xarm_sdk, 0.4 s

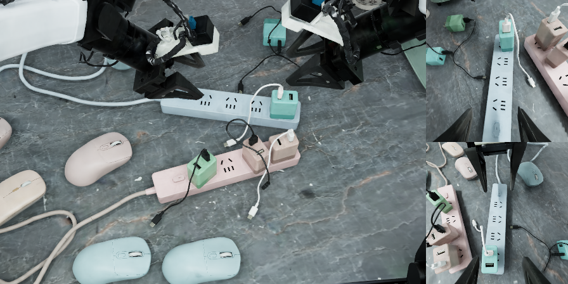R 342 -174 131, 13 75 -65, 99 -16 1, 47. L 365 -26 86, -5 -74 -67, -98 16 -10, 56. Camera -119 -12 724, 50 -4 -87, -9 -100 0
right.set_servo_cartesian([341.6, -174.0, 130.7, 179.5, -49.4, 81.0])
right.set_gripper_position(442)
left.set_servo_cartesian([364.8, -25.6, 85.5, -171.8, -47.1, -105.2])
left.set_gripper_position(523)

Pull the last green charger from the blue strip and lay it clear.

right.set_servo_cartesian([340.4, -172.9, 110.3, 178.8, -49.4, 81.4])
right.set_gripper_position(452)
left.set_servo_cartesian([364.4, -71.0, 76.3, -174.2, -46.0, -102.9])
